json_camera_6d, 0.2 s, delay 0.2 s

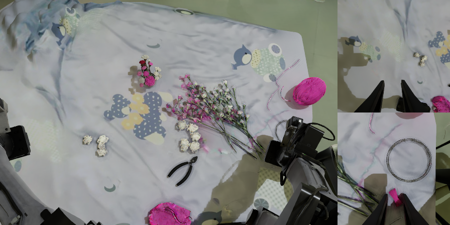R 340 122 908, 13 -2 99, 95 29 -12, 32. L -370 81 719, -11 10 99, 95 -29 14, 36. Camera 886, 0 -43 -90
{"right": {"position": [0.340, 0.122, 0.908], "rotation": [0.290, -0.955, -0.057, 0.948, 0.295, -0.123], "gripper": 0.032}, "left": {"position": [-0.370, 0.081, 0.719], "rotation": [-0.303, -0.951, 0.065, 0.946, -0.293, 0.137], "gripper": 0.036}}

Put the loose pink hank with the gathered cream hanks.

{"right": {"position": [0.341, 0.122, 0.909], "rotation": [0.304, -0.951, -0.052, 0.941, 0.308, -0.141], "gripper": 0.023}, "left": {"position": [-0.372, 0.080, 0.720], "rotation": [-0.301, -0.951, 0.065, 0.947, -0.291, 0.139], "gripper": 0.037}}
